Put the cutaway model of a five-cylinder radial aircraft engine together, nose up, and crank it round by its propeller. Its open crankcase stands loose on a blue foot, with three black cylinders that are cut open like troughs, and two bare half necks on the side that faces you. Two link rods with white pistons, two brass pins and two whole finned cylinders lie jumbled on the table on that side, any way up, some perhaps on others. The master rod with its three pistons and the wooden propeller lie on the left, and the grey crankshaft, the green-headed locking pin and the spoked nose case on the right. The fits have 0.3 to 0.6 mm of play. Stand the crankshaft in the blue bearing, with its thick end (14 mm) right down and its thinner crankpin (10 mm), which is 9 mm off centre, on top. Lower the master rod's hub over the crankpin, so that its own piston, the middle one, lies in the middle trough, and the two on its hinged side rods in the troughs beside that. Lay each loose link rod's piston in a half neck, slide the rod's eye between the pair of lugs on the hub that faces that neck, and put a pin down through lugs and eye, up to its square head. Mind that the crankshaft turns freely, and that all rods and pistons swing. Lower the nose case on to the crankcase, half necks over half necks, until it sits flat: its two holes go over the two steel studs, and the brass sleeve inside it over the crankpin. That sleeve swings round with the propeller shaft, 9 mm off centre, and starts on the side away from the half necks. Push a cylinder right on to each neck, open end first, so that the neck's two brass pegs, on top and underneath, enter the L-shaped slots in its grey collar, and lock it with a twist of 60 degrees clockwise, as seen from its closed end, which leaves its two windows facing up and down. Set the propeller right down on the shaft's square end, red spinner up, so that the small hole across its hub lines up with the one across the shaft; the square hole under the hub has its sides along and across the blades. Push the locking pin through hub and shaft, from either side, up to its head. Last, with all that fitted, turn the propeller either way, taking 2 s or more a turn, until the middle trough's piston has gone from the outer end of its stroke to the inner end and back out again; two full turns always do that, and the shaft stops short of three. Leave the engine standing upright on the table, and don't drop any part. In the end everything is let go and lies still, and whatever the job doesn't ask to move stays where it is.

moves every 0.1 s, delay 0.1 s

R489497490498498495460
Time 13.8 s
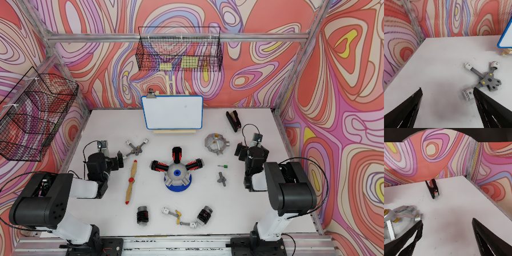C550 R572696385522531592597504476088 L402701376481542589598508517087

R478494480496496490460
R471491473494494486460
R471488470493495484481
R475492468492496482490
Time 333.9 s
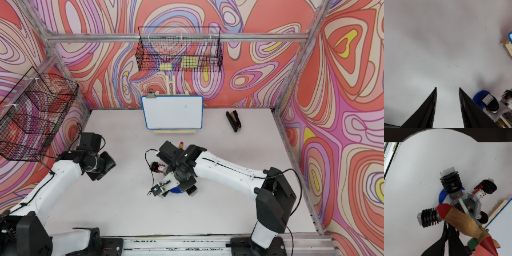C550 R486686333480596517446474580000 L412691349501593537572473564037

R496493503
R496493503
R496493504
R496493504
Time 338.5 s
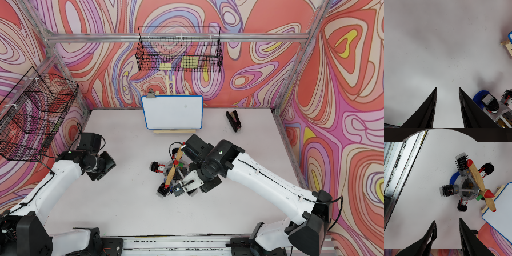C550 R507669326480596518448474582039 L412691349501593537572473564037

R501498499
R500498499
R500498499
R500498500
R500498500
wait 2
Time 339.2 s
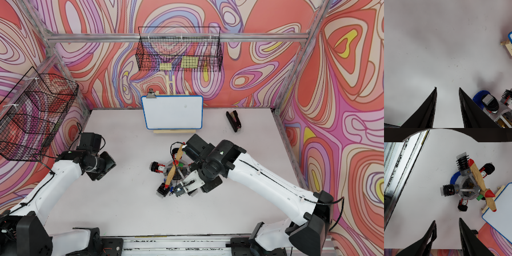C550 R507668326480596518448474581039 L412691349501593537572473564037

hold
hold
hold
hold
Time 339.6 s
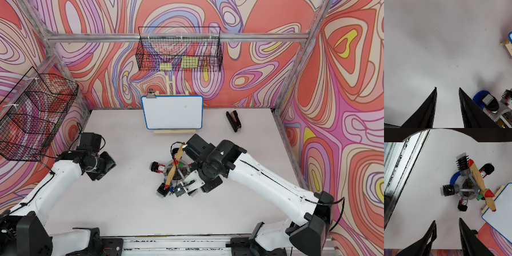C550 R507668326480596518448474581039 L412691349501593537572473564037

hold
hold
hold
hold
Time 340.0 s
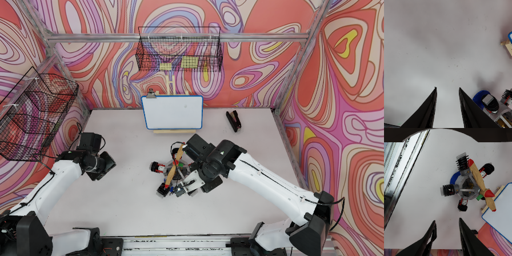C550 R507668326480596518448474581039 L412691349501593537572473564037

hold
hold
hold
hold
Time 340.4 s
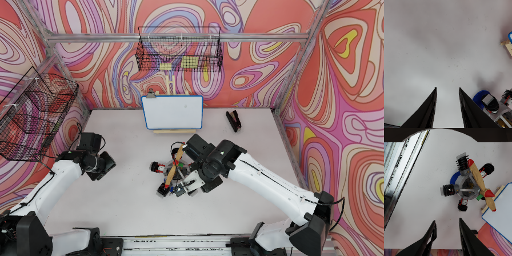C550 R507668326480596518448474581039 L412691349501593537572473564037

done
